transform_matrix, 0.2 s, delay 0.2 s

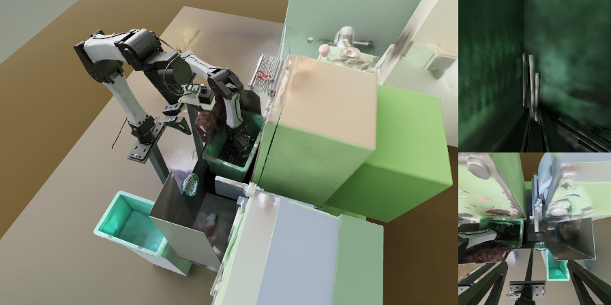R 276 -261 605, 47 -1 -88, -1 -100 1, 92. L 297 118 22, -5 50 -86, 1 -86 -50, 16. Camera 534 -695 1200, -17 50 -85, 95 31 -1
right matrix: 0.884 -0.005 0.467 0.276 0.001 -1.000 -0.013 -0.261 0.467 0.012 -0.884 0.605; gripper: 0.092
left matrix: 0.999 0.014 -0.051 0.297 0.038 -0.864 0.502 0.118 -0.038 -0.504 -0.863 0.022; gripper: 0.016

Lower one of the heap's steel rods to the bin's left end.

left matrix: 0.999 0.015 -0.036 0.303 0.030 -0.871 0.490 0.112 -0.024 -0.491 -0.871 0.037; gripper: 0.014
